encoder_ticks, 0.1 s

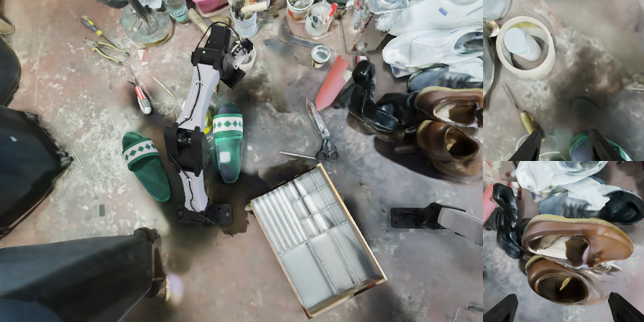R joints -12 77 100 -84 -5 -12, 281 -421 314, 47 1 -88, 2 -100 0, 92. L joints -10 125 115 -61 10 31, 485 264 119, 26 -21 -94, -68 -73 -3, 49. Camera 71 157 1011, 12 9 -99, 1 -100 -9
1910,2928,3182,1094,1987,1913,92,1930,3474,3351,1351,2157,2402,49

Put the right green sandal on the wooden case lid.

1910,2928,3182,1094,1987,1913,92,1932,3405,3317,1222,2170,2562,50
